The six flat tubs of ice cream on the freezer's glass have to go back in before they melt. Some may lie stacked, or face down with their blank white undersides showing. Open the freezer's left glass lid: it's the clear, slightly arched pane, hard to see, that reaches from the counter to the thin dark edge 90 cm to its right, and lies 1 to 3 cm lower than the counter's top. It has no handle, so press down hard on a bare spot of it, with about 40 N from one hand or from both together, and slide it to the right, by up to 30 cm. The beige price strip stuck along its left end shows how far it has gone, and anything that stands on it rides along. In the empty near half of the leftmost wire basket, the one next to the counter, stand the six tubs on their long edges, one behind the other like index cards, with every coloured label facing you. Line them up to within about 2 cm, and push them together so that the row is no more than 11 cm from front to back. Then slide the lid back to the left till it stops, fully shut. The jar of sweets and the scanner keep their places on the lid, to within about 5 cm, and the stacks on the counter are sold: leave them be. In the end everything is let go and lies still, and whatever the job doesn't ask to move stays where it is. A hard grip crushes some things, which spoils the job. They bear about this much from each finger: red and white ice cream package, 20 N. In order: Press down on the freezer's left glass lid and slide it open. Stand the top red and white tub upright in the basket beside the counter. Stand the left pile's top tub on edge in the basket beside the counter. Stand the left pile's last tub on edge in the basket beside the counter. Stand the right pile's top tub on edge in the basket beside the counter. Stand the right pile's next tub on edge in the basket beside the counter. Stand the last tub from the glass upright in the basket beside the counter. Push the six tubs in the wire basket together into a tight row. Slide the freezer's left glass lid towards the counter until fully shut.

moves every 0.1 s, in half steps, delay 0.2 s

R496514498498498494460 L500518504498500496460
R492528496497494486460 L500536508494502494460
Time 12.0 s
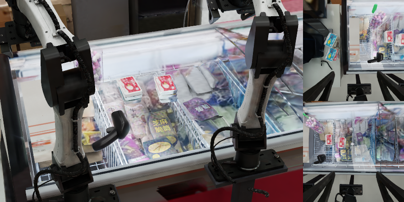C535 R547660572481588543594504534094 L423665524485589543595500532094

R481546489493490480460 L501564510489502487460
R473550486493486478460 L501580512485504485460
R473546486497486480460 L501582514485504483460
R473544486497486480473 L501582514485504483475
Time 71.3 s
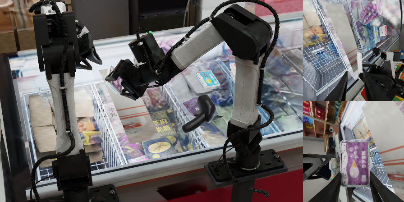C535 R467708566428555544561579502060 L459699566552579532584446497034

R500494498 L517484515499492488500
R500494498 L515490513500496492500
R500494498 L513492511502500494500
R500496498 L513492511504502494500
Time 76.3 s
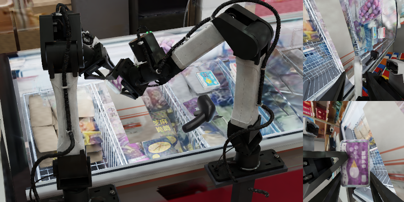C535 R467707566428554544561579502060 L469708568557576532580440500044

L498490500
L498490500
L498490500
L500492500
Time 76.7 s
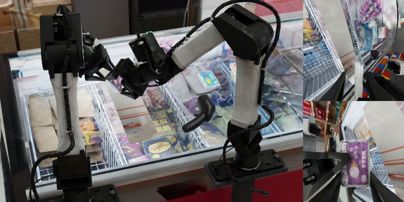C535 R467707566428554544561579502060 L469708567557576532580440501044

L500496500
hold
hold
hold
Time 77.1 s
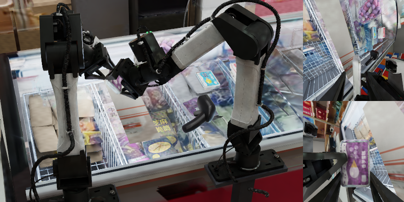C535 R467707566428554544561579502060 L469707567556576533580440501044

L500500500500500500468
L500500500500500500468
L500500500500500500483
hold
hold
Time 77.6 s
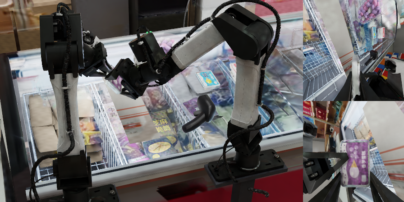C535 R467707566428554544561579502060 L469707567557576533580440501015

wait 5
R500500500502500500526
R500500500502500500526
R500500502502500500516
R500496504 L502500496
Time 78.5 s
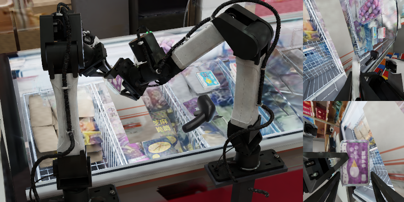C535 R467708566428555543561579502077 L469707567556576533581441501015

R500496504 L504500496
R500496504 L504500496
R519496489498500496500 L504500496
R537496474494498492500 L504500496
R564492465491494487500 L499504490498506500500
R586498461489490481500 L495508484496510502500
R578516466487490477500 L495508486496510504500
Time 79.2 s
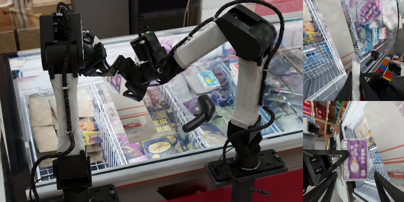C535 R469705564428554544560580502085 L469707568555576534581441500015

R585538491488490469500 L489510487500516506500
R588554509488486463500 L482512493503520510500
R591558517490486463500 L478512497505522512500
R589548523492484464500 L470514502507524514500
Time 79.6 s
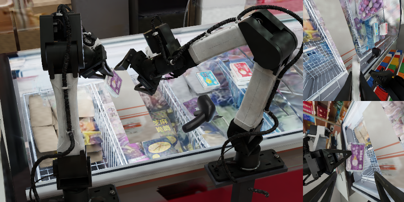C535 R478700563429556542563577504085 L469708565556578529582443495015

R583536523496482466500 L466520506507524516500
R580530530498482466500 L462528504507526518500
R555516521499484476500 L468528502501518514500
R553516523499484476500 L468528502503520514500
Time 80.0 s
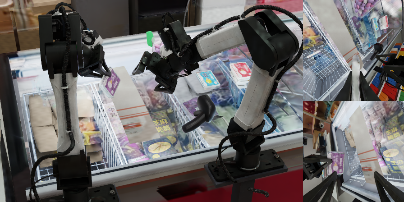C535 R492707570437567540575566505085 L466707564555579528584449481015

R559526527498484472500 L468526504503520514500
R572532540498486468500 L464528506505524516500
R557532527495488474500 L468526506503518514500
R557534523494486472500 L468528504503518514500
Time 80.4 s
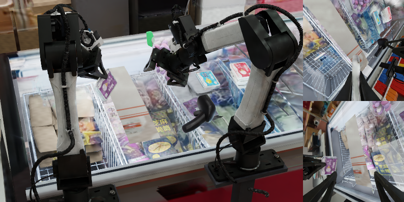C535 R500707577443571541580558512085 L463709564553581526584455470015

R561532525494486472500 L466528502503520516500
R574532540494486468500 L464528504505522518500
R559530527493488474500 L466526504503518514500
R559532525493486474500 L466528502503518514500
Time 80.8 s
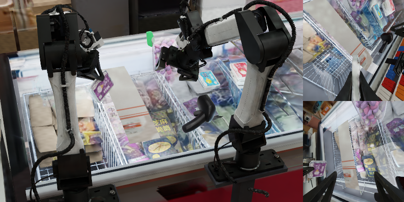C535 R508709583449575542586549516085 L460710564551583525583461460015

R563534525494486472500 L466528504503520514500
R578536538494488468500 L464530504503524516500
R563532527491490473500 L468528504501518514500
R563532525492490471500 L466528502501518516500
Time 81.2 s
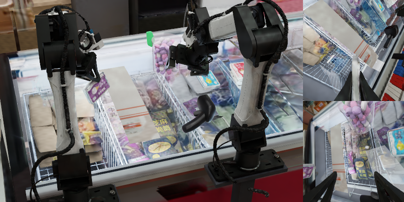C535 R518711591457579543590537521085 L456712565548585524580470448015

R569534528492490469500 L466528500501520516500
R582536539494490466500 L462530500503522518500
R571536528492492471500 L466528502501518514500
R569536526492490471500 L464530500501520514500
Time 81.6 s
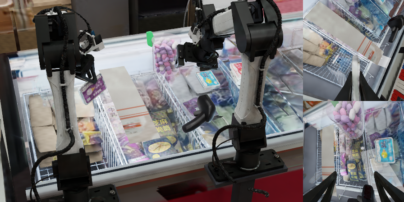C535 R526713598464582544593526526085 L453713565544586524576478438015

R568536530492490471500 L462532500503522516500
R572536536492490471500 L462532500503524518500
R574538532492490471500 L456534502505528520500
R569536526491490473500 L452536503509534525500
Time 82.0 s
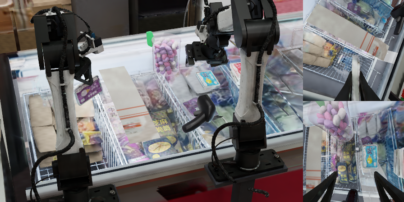C535 R535716605473585546594514530085 L450714566541588524569487429015

R549532511489492479500 L446540507513538527500
R530528500487496487500 L443542511514540529500
R519526491486498491500 L443562517516540529500
R515524489486500495500 L443584519518540529500
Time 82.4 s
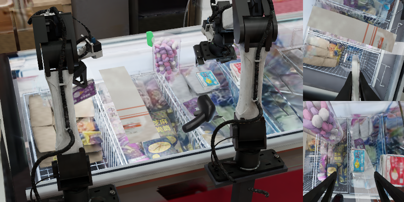C535 R543718611480586547594504534085 L445716566536590524557498418015

R515526487484500495500 L451608513513534525500
R513526487484502497500 L460622508505526518500
R513524487486502497500 L467608510501518514500
R511518487490502497500 L473604511499512510500
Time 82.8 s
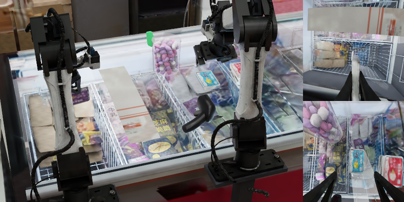C535 R543718611480587546594502535085 L439724568531591526540512409015

R507510490494500500500 L476606507498506508500
R502504496 L478608501496502506500
L480618495492500504500
L482620495490498501500
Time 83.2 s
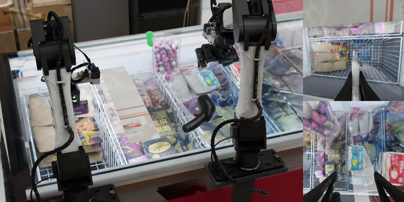C535 R545721610482589542594503535085 L437736569530592526532515407015

L482620495490498501500
R498498502 L484620493490498501500
L487620489490496501500
L487620487490496501500
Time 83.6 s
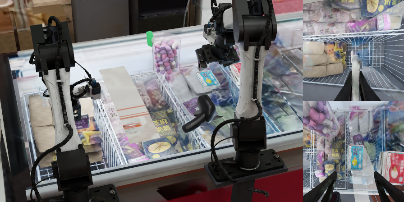C535 R545722609482589541594503534085 L437751569530593523531513406015

L487622487490496501500
L487624487488496499500
L487608489490496501500
L484604497492496502500
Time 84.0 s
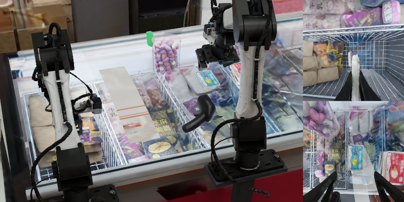C535 R545722609482589541594503534085 L437766569531593520531510405015

L482598505
L479588509
L482596501496496502500
L484604497494496502500
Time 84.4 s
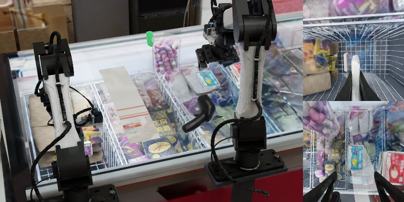C535 R545722609482589541594503534085 L437779568532593517531507405015

L484594499494496502500
L486592491492496502500
L487584487492496502500
L487572489494496502500
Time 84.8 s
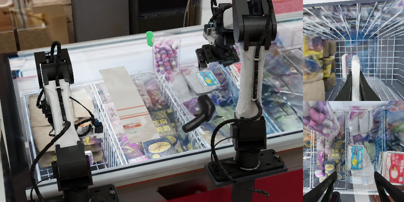C535 R545722609482589541594503534085 L437790569532593516531506405015

L487566485494496502500
L489564483492496502500
L487554487492496502500
L489554485492496502500
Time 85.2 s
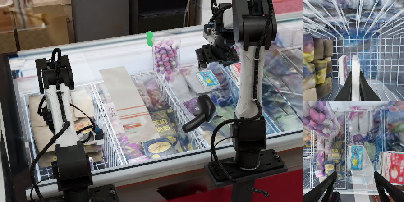C535 R545722609482589541594503534085 L437797569532593516531505405015

L489552481492496502500
L489554477492496502500
L491550477492496502500
L489548477492496502500
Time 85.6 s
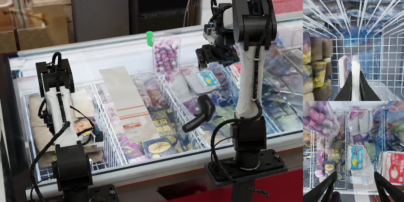C535 R545722609482589541594503534085 L437801570532593516531506405015

L489548481492496502500
L489550481492496502500
L489552479492496502500
L491548475490496501500
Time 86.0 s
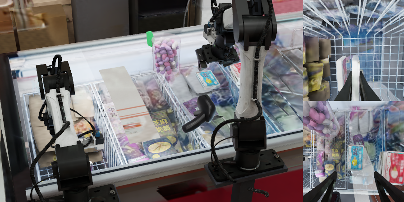C535 R545722609482589541594503534085 L437803570532593516531506405015

L491542475490496501500
L489538477492496502500
L489534477492496502500
L491536475492496502500
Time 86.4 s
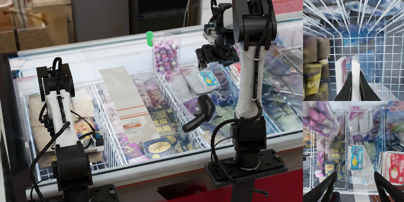C535 R545722609482589541594503534085 L437805570532593516531506405015

L491536475492496502500
L491532477492496502500
L493520484494498502500
L494506496
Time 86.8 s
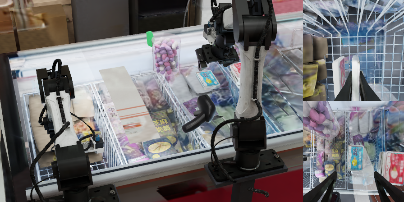C535 R545722609482589542594503534085 L436808569532594515532504405015

L498496504
L502496502
L502498498
L504498496
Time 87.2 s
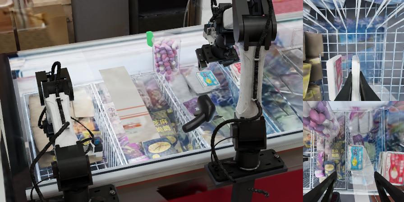C535 R545722609482589542594503534085 L435809568531594514533503406015

L502498496
L502498496
L502498496
L502498496
L502498496
L502498498
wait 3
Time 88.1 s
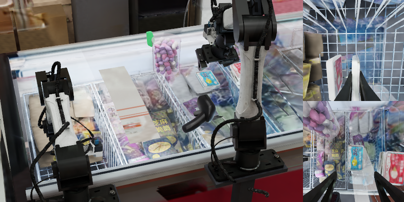C535 R545722609482589542594503534085 L435809567531594513533503406015

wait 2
R500512502500502500500 L500500508
R500524504502504500500 L497502514
R500542502502506500500 L495504522
R500564496498508500500 L493508526
R501580486494508498500 L495516516
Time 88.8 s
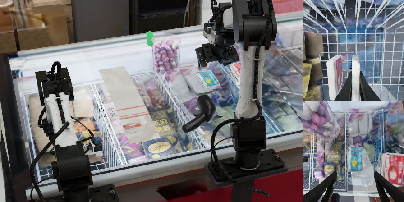C535 R545721611482588544594502534085 L435809569531594513533503406015

R503580484492508498500 L500522502494500498500
R505564488494508498500 L502524494494500498500
R502550492496508498500 L502520492494500498500
R503546490496506498500 L502516492
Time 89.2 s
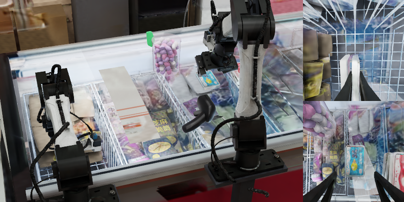C535 R545729611482588544595504532085 L433808574531594515533505406015

R503546486494506498500 L502514492
R503544484494506496500 L502514492
R501544484492504496500 L502514492
R501544484492504496500 L502512494
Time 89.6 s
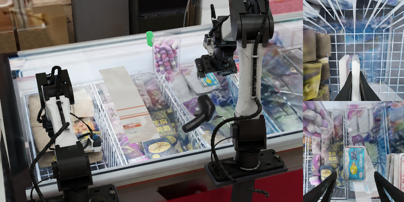C535 R545732612482587545595504531085 L433809573531594514533503406015

R501546486492504496500 L502508496
R501544484492504496500
R501536484492502496500
R499530482492502498500
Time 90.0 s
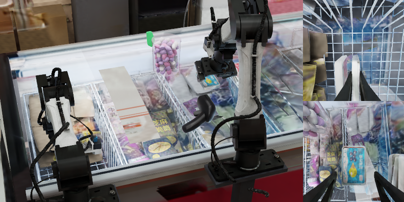C535 R545735613482588545595504530085 L434811572531594513533502405015

R499528480492502498500
R499528480492502498500
R499528480492502496500
R499526482494502496500
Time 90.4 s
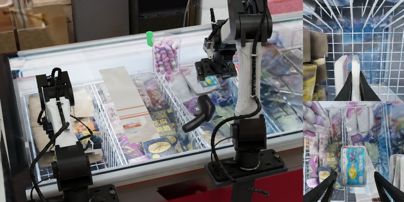C535 R545736613482588545595504530085 L434811572531594513533502405015

R501518486
R502508494
hold
hold
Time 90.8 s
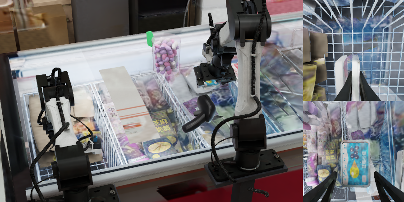C535 R545739610484589542595503530085 L434811572531594513533502405015

hold
hold
hold
R500500500498500502471 L500500502500500500516
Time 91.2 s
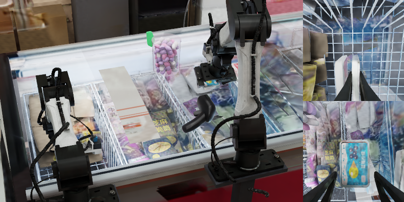C535 R545739611485589543596503529085 L434811572531594513533502405015

R500498500498500502471 L500500502500500500516
R500498500498500502484 L500500502500500500509
hold
L500496502500500500500
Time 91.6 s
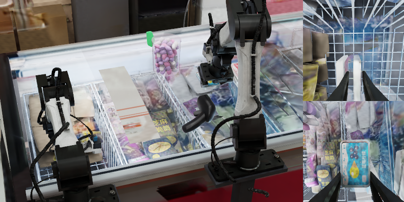C535 R545739611485589543596503529060 L434810573531594513533503406030

L498492508502500500500
L495474516506500500500
L493456526508500502500
R500490492496500500500 L493450524508500502500
R501484484492500500500 L493444524508500502500
R501468480490500499500 L493434524508500502500
R501454478490500499500 L492428528508500502500
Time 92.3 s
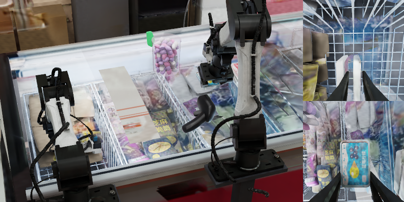C535 R545739610485589542596503529060 L434810572531594513533502405030

R497426482494500502500 L490408530510500503500
R493400486 L492394528508500502500
R465380488505502512500 L495364518510500503500
R439372487511504521500 L495340514514500503500
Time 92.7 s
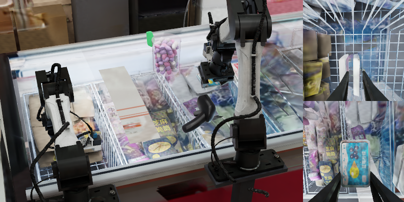C535 R546738607485593535596505528060 L434806573531594513533503406030

R421394476511504527500 L500342500514500503500
R416416469508504529500 L502354498516500505500
R424432470506506528500 L505372490516500505500
R445450475505506524500 L502408492512500503500
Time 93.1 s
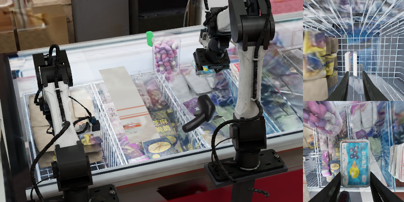C535 R540725606481591537596509527060 L434790572530594515533505406030

R448454469505504524500 L502410492512500503500
R446456465505504524500 L505404490512500503500
R436452458505504524500 L509390476512500503500
R442452469507504522500 L505398488512500503500
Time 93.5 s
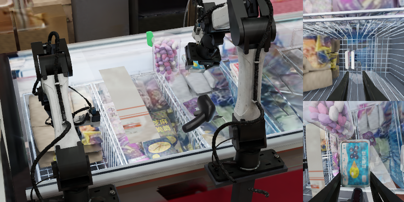C535 R530718603473588539595519523060 L435776567530594517533507406030

R442452471507504524500 L509398486510498501500
R442454471507506526500 L511402477506496498500
R434452466508506529500 L520398461
R441452475511504525500 L518408469502496496500
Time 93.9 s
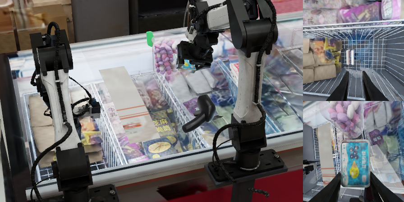C535 R522715598467586538594527520060 L436764565529593521532511406030

R439448481513504527500 L519402475502490494500
R437446484514506529500 L522402473498486492500
R427448478514506533500 L528394465497482488500
R439450483514504529500 L524410473497484490500
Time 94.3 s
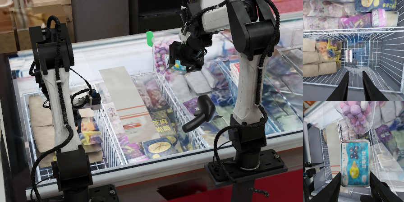C535 R514712593461584538592535517060 L438753560529593521535510407030

R433446482516506533500 L525410479495478486500
R425444480516508535500 L529414486493472484500
R421446478516508535500 L529412492493472482500
R417446475516508539500 L528408508495468482500
